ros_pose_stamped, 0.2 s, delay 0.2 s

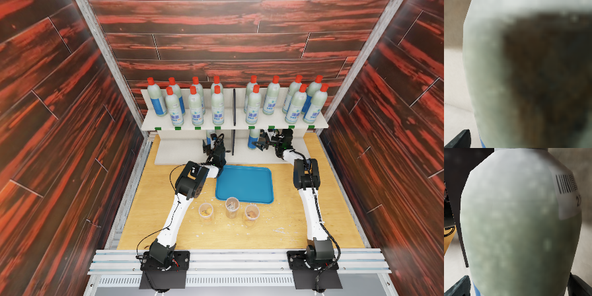R 616 -127 103, 23 97 0, 97 -23 1, 80. L 615 141 91, 93 36 -2, 36 -93 -2, 81. Camera -107 63 902, 63 1 -78, 0 -100 -1
right_pose: {position: {x: 0.6161, y: -0.1272, z: 0.1025}, orientation: {x: -0.553, y: -0.439, z: -0.558, w: 0.435}}
right_gripper: {position: 0.0804}
left_pose: {position: {x: 0.6155, y: 0.1406, z: 0.0907}, orientation: {x: -0.702, y: -0.125, z: -0.688, w: 0.137}}
left_gripper: {position: 0.0805}

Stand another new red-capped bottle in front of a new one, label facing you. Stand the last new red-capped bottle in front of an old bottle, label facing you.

right_pose: {position: {x: 0.6167, y: -0.1213, z: 0.0993}, orientation: {x: -0.559, y: -0.435, z: -0.548, w: 0.444}}
right_gripper: {position: 0.0457}
left_pose: {position: {x: 0.6214, y: 0.1360, z: 0.0937}, orientation: {x: -0.704, y: -0.124, z: -0.687, w: 0.132}}
left_gripper: {position: 0.0461}
